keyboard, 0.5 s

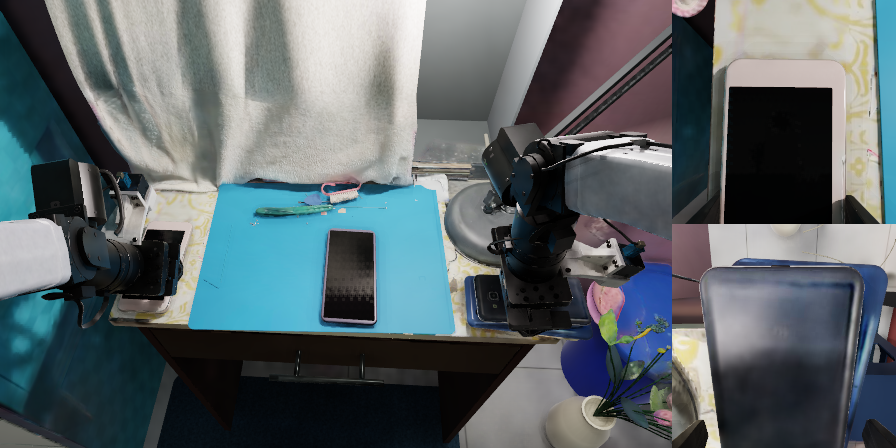R 233 547 280, 17 99 1, -4 1 -100, 90. L -258 564 332, 3 88 47, 100 -1 -6, 70. Camera 581, -1 81 59, 100 1 0

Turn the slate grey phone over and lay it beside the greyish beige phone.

R> x33 L> s1 z16
